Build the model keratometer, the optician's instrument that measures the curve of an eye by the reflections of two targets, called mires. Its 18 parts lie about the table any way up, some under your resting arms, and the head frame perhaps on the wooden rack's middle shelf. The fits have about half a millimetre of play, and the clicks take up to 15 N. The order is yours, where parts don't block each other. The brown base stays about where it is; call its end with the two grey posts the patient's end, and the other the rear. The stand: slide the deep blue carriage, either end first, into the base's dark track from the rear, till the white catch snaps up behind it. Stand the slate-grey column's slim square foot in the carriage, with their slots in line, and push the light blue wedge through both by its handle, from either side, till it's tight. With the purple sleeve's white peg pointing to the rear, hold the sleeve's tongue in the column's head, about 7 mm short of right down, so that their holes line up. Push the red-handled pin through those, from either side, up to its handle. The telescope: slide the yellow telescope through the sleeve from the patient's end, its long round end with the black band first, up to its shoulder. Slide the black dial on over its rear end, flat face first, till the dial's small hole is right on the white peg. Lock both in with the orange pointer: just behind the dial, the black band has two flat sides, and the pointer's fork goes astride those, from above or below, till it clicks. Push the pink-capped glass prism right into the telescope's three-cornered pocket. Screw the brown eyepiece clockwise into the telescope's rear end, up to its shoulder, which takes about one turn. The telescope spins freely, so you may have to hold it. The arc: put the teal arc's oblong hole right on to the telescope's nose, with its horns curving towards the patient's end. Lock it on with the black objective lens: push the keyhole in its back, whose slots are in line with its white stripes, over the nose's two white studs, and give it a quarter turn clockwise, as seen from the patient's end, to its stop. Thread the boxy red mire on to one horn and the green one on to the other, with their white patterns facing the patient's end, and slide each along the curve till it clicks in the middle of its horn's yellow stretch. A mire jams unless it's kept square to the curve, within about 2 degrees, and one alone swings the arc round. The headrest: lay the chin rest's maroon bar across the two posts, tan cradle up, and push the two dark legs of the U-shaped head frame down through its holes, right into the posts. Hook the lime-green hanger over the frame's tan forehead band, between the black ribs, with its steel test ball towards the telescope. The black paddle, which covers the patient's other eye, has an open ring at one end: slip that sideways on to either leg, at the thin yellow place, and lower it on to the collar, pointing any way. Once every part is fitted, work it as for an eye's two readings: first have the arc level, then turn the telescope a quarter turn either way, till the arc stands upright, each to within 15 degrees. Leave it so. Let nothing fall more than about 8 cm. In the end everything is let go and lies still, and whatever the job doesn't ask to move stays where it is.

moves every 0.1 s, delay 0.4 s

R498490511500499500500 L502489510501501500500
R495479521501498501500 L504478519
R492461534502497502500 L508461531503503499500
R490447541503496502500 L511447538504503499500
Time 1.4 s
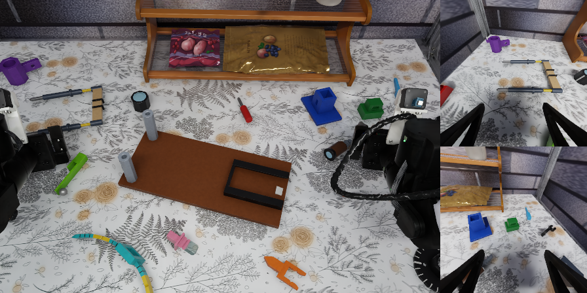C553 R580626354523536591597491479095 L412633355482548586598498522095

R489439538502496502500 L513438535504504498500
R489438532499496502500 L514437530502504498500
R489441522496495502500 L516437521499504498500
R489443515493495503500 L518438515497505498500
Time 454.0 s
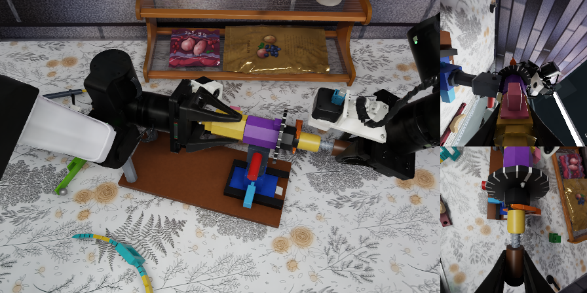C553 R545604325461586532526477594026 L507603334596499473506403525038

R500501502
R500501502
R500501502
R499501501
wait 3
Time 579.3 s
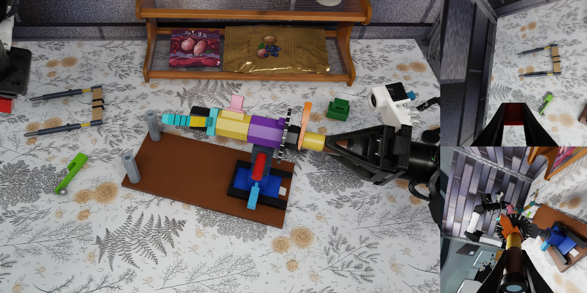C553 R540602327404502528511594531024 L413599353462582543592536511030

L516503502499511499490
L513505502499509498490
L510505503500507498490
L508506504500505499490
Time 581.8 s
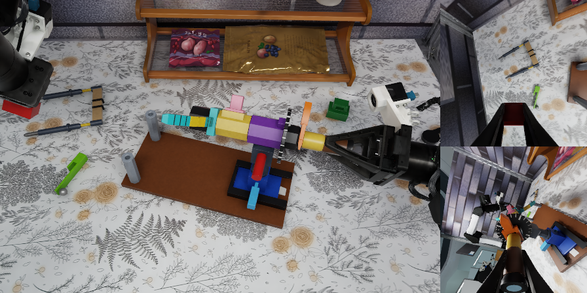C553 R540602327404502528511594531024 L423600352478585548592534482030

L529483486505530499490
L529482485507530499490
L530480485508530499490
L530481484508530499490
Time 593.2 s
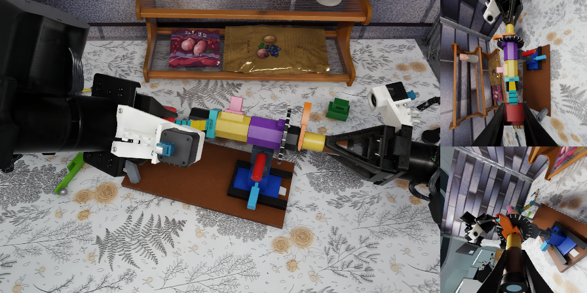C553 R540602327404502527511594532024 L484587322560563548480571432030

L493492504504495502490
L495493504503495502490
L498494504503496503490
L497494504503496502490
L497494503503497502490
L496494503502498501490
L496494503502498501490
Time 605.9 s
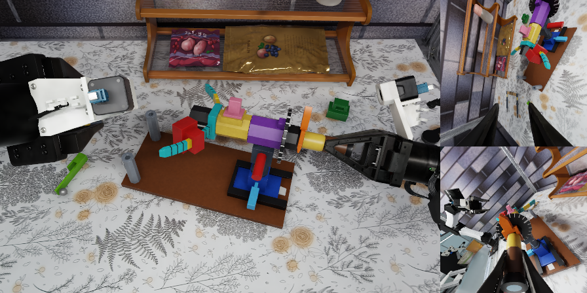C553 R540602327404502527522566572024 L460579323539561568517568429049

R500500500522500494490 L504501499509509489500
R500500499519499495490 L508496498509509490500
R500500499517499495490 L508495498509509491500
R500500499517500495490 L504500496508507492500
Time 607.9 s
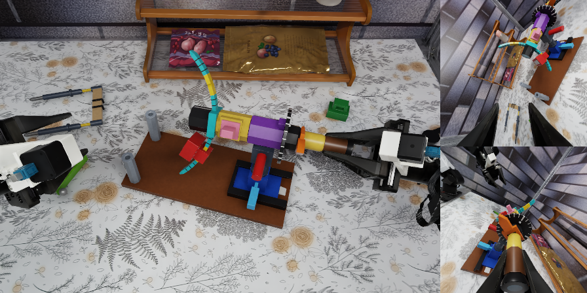C553 R540602327404502527522444580024 L453590321561531573530576443049

R500500499541499488490
R500500499534499490490
R500500499528499492490
R500500499518499494490
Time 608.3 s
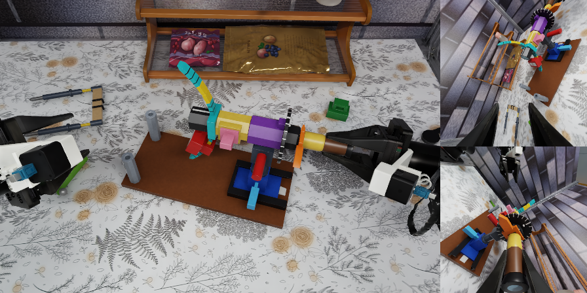C553 R540602327404502528511412546024 L453590321562531572530576442049

R500500499511499497490
R500500499505500498490
hold
hold
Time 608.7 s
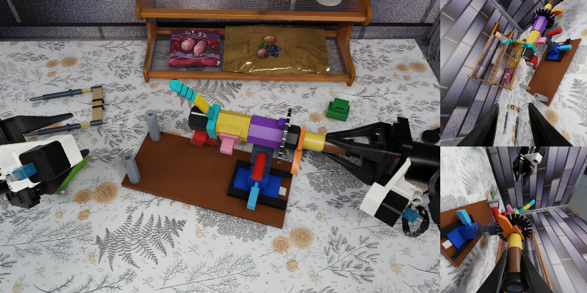C553 R540602327404502528502401516024 L453590321562531572530576442049

hold
hold
hold
hold
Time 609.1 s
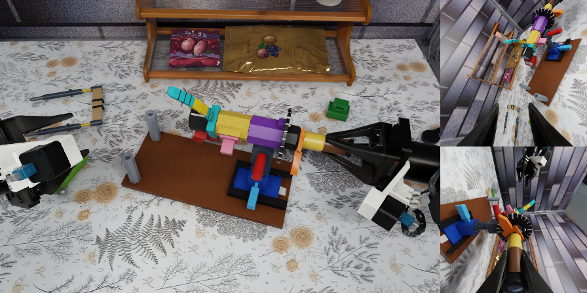C553 R540602327404502528500400508024 L453590321562531572530576442049

hold
hold
R500500500500500500534
R500500500500500500534
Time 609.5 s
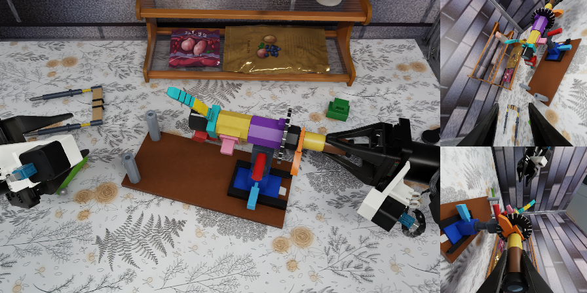C553 R540602327404503528500400508024 L453590321562531572530576442049

R500500500500500500527
hold
hold
hold
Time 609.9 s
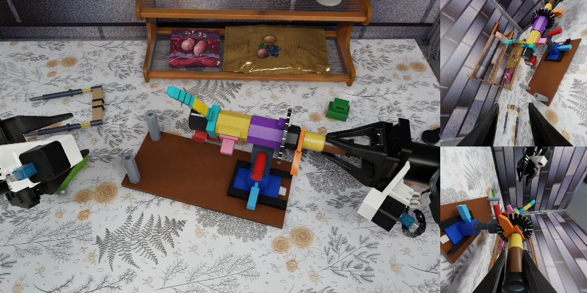C553 R540603327404503528500400510042 L453590321562531572530576442049

hold
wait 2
R503500507
R506500513
R510502521
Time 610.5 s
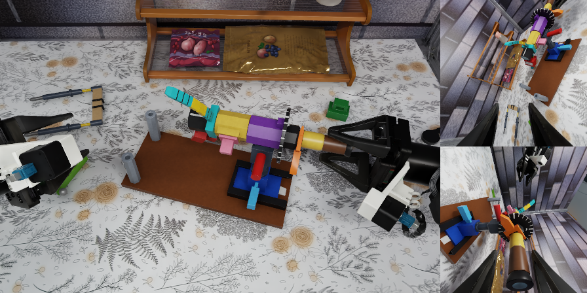C553 R540603327404503528500401510056 L453590321562531572530576442049

R513502526
R516501530496500501506
R517499532492500502506
R515497530485502504500
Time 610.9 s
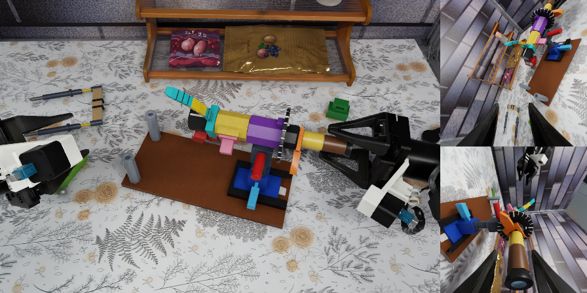C553 R540603328404503528500400509056 L453590321562531572530576442049

R513498528479504505500
R510499525473506506500
R510500526469508507500
R510502527467509507500
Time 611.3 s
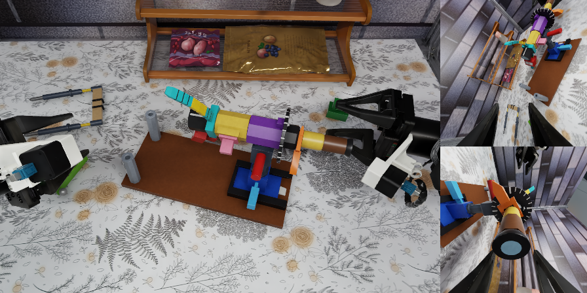C553 R545601340405503530500400509061 L453590321562531572530576442049

R509504526466510507500
R509505526466511507500
R508507524465511507500
R506508523465511507500
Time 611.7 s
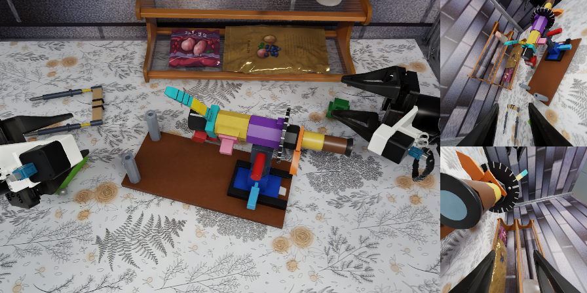C553 R547598348406505534504403525061 L453590321562531572530576442049

R505508521465511507500
R504509520466511507500
R502510518466511507500
R501511517466512507500
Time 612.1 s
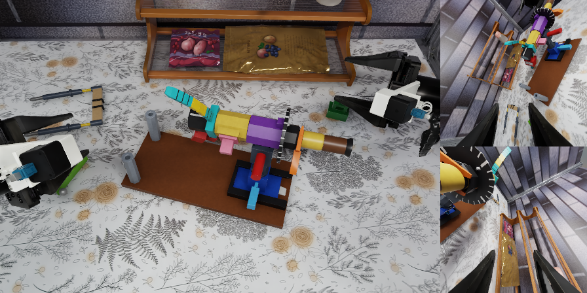C553 R550596356410510541512413548061 L453590321562531572530576442049

R501512516467512506500
R501512515467513506500
R501512514468513506500
R501513513468513506500
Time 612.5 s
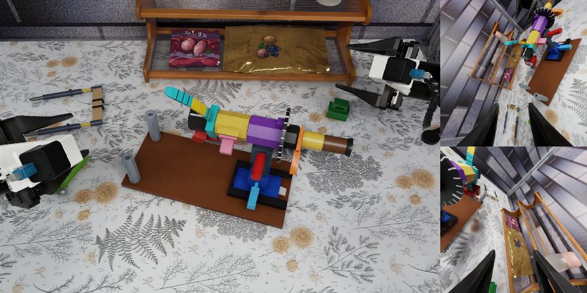C553 R551596362414518547522429567061 L453590321562531572530576442049

R501513512469513505500
R501513508475510504500
R500513506476510504500
R500514505476511504500
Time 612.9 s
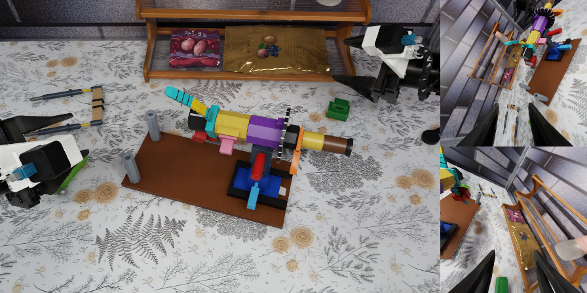C553 R552596367419527552533449579061 L453590321562531572530576442049

R500512506479510504500
R500511506479511503500
R500511507477512503500
R500510506481510503500
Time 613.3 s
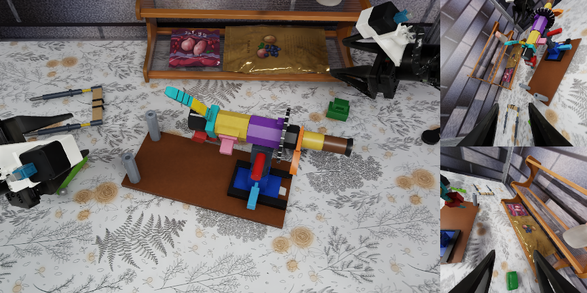C553 R552598370424536553543467584061 L453590321562531572530576442049

R500509503486507502500
R500509500490504502500
R499507500493502502500
R498505501495501502500
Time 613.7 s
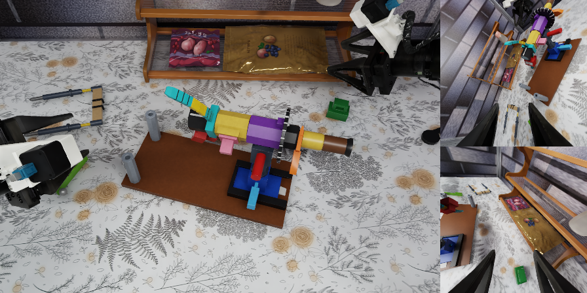C553 R552599371428544554551480584061 L453590321562531572530576442049

R498503501496500502500
R498503501
hold
hold
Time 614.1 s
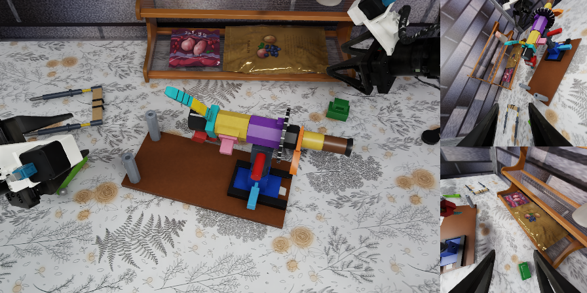C553 R552600372431548553556489582061 L453590321562531572530576442049

hold
hold
hold
R499501502494504500500
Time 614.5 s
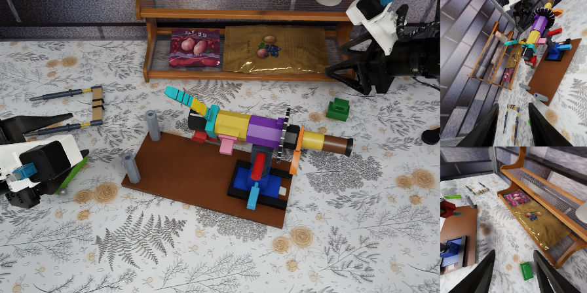C553 R552601372430549552556492582061 L453590321562531572530576442049

R500504504488509501500
R500507505483513500500
R503511505479517499500
R505514504477519498500
R507515503477520498500
R508517501477521497500
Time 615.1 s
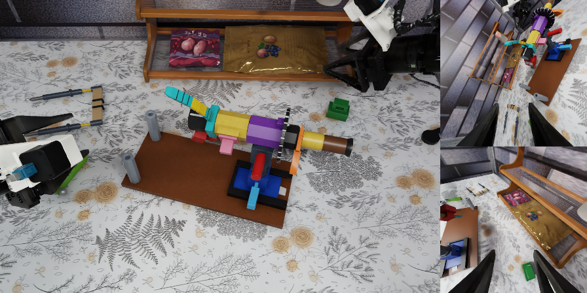C553 R551601373431551552559497581061 L453590321562531572530576442049

R509518501477522496500
R510518500478523495500
R510517500479523495500
R512517498479524494500
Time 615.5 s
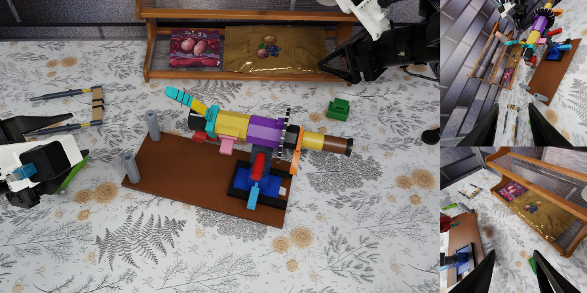C553 R550603375439562550570512570061 L453590321562531572530576442049

R513517498480524494500
R515517497481525493500
R516517496482525492500
R517516496483526491500
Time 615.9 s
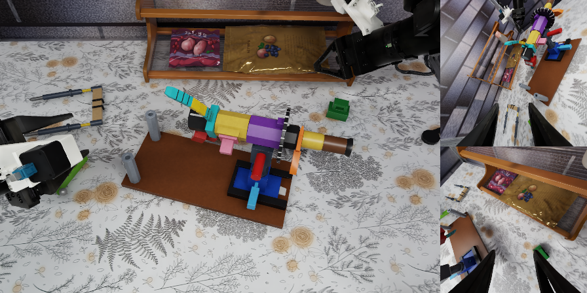C553 R550606376451573547582522552061 L453590321562531572530576442049

R518515496484526490500
R520515495486526489500
R522515494486526489500
R524515494487527488500
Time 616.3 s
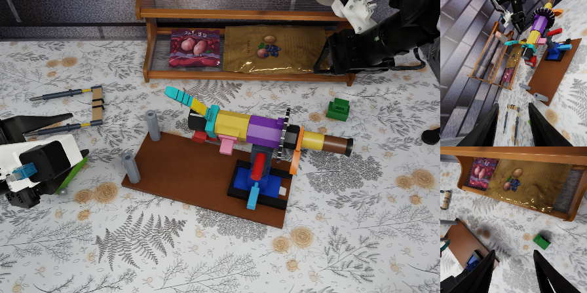C553 R552610376464583542592525529061 L453590321562531573530576442049

R526515495488527487500
R528518495490527486500
R530519495491525485500
R525515495493519488500
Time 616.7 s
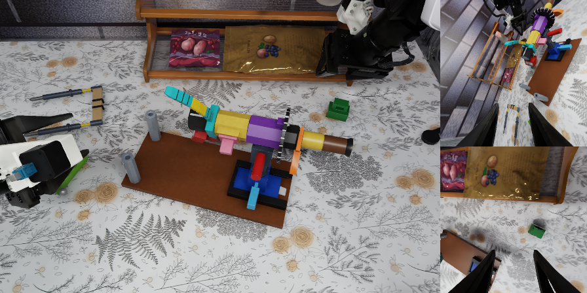C553 R555613376480591537598520504061 L453590321562531573530576442049

R521514498496514490500
R517512500498509493500
R514512502499506494500
R512513502499504494500
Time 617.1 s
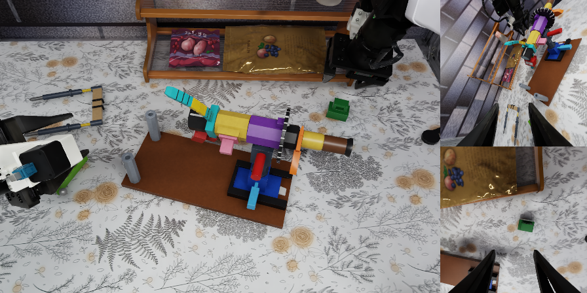C553 R560618375497595530598509480061 L453590321562531573530576442049

R511514503499503495500
R511513503500503495500
R511513503500503495500
R511514502500503495500
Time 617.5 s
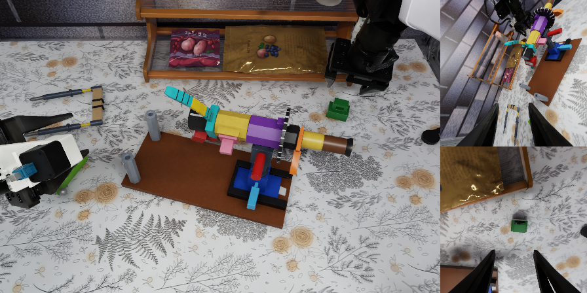C553 R563621375503596527596505472061 L453590321562531573530576442049

R511513500499503495500
R510512498498502495500
R510510498498502496500
R509508498499501496500
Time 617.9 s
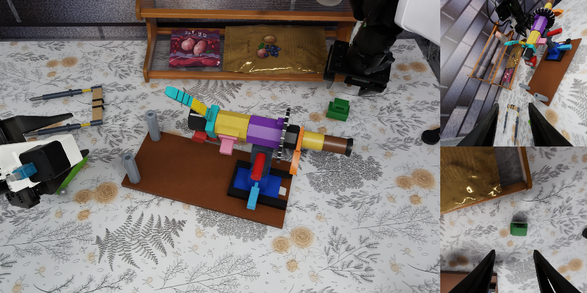C553 R563623377504596527596504471061 L453590321562531573530576442049

R509507498499501496500
R509507498499501496500
R509506498499501496500
R507504498499501497500
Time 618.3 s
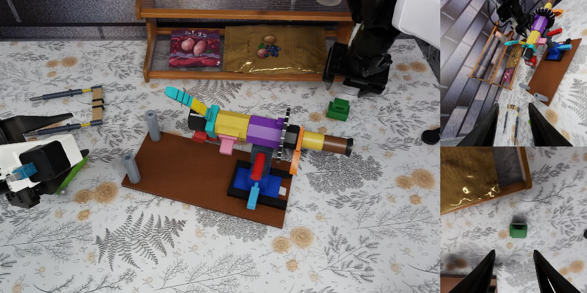C553 R563624377505596527595504470061 L453590321562531573530576442049

R505502499
R503501500
hold
hold
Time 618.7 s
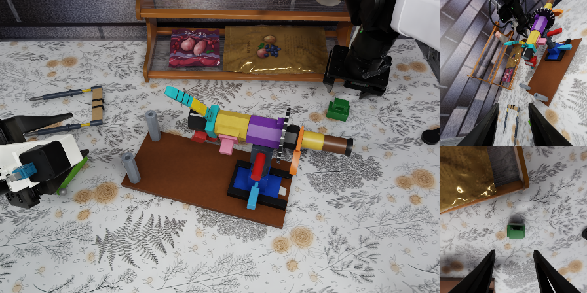C553 R565626377507596526595501469061 L453590321562531573530576442049

hold
hold
hold
R498509503501500502500
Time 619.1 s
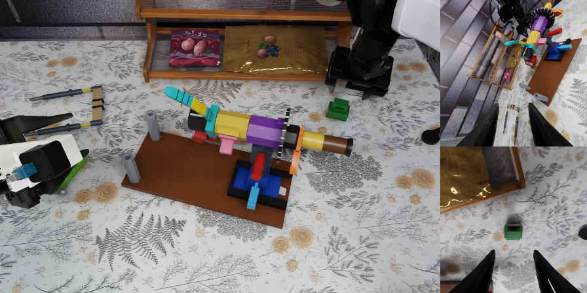C553 R566626377509596526595500469061 L453590321562531573530576442049

R498518507501501503500
R498517506501501503500
R497519507501501503500
R497516507501501503500
R497511507502501503500
R497512506501501503500
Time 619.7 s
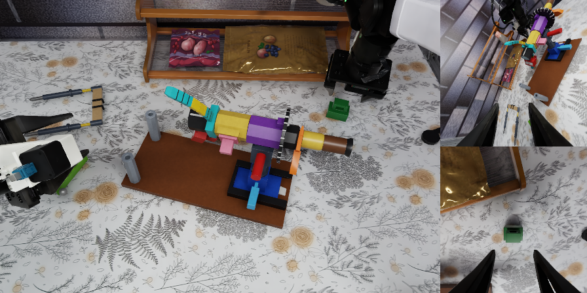C553 R566629377509596526595500468061 L453590321562531573530576442049

R498511504
R497510504
R497509503
R497509502
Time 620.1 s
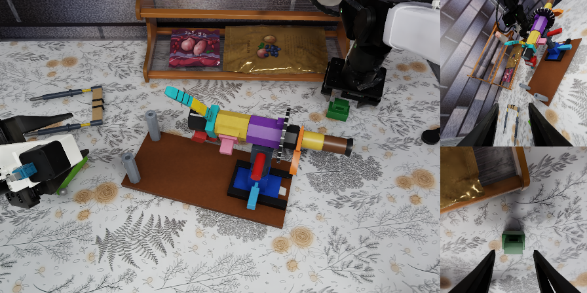C553 R566634378509596526595500468061 L453590321562531573530576442049

R498509502500500502500
R498509501
R498507501
R497504501
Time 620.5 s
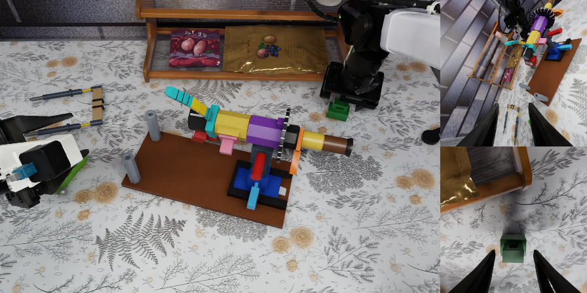C553 R567638379509596526595500468061 L453590321562531573530576442049

R497502501
R497501501
R497501500
R497501500
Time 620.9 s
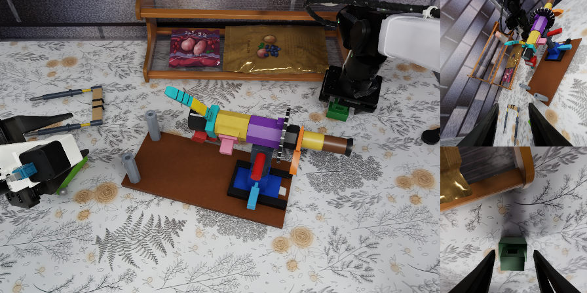C553 R567640379509596525595500468061 L453590321562531573530576442049

R497501500
R498500500
hold
R499500500499500501460
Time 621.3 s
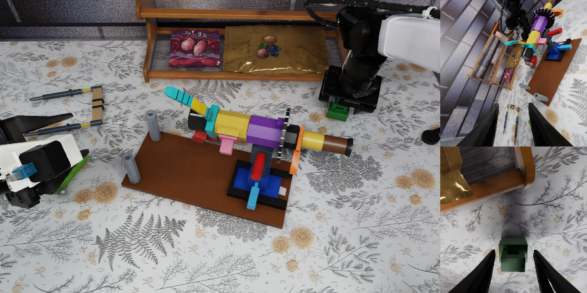C553 R567640380508596526595501468061 L453590321562531573530576442049

R500500500499500500460
R500500500499500500460
R501500500500500500460
R501500500500500500460
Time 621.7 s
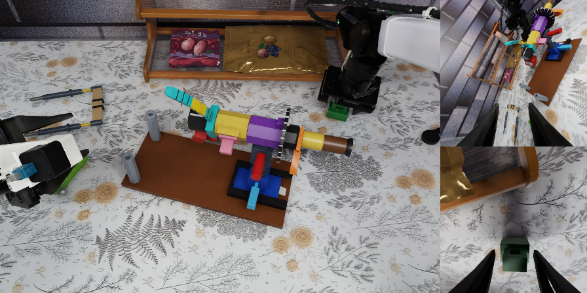C553 R566640379507596526595502468052 L453590321562531573530576442049

hold
hold
hold
hold
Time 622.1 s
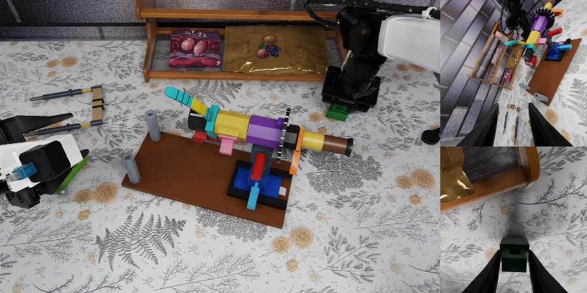C553 R566640379506596525595502468043 L453590321562531573530576442049

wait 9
R500500500500501500514
R500500500500501500510
R500500500500500500509
hold
R497497500
R497497500
R497497500
R497497500
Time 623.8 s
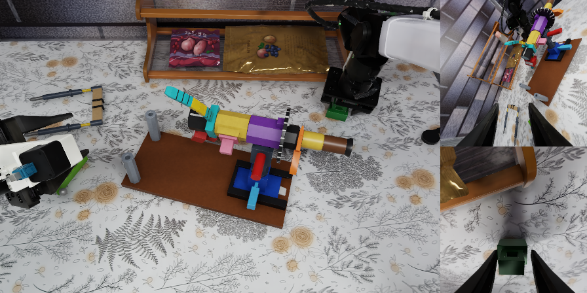C553 R567641379507597525594502467053 L453590321562531573530576442049

R499495501
R501494502501500499500
R501494503
R501493503
R501493504
R501494504
R500494504502500499460
R501494504502500499460
